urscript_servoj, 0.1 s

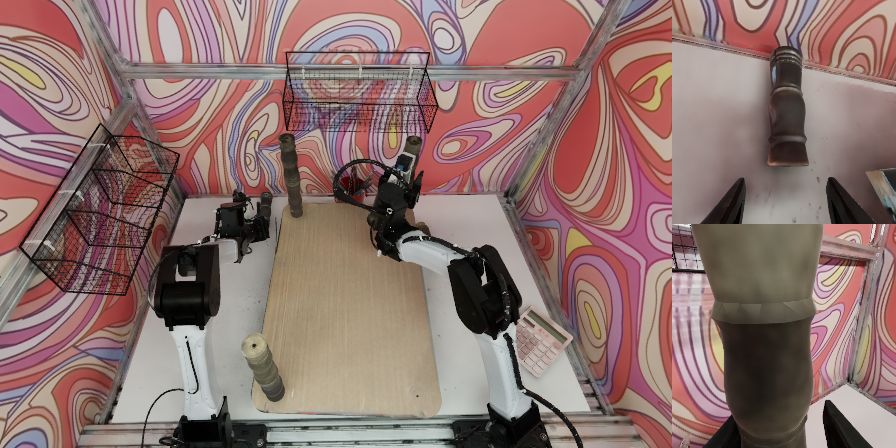R joints 29 128 94 45 61 -8, 568 -151 273, 84 -53 8, -53 -85 -2, 53. L joints 1 125 77 12 9 -12, 572 286 52, 79 -15 -60, 2 -96 26, 55. Camera -112 61 894, 63 -2 -78, -2 -100 1
servoj([0.5133, 2.2354, 1.6344, 0.7790, 1.0627, -0.1343]) # right
rq_move(105) # right
servoj([0.0111, 2.1890, 1.3417, 0.2068, 0.1611, -0.2086]) # left
rq_move(99) # left

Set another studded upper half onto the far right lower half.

servoj([0.5051, 2.2127, 1.6261, 0.8034, 1.0112, -0.1456]) # right
rq_move(103) # right
rq_move(98) # left
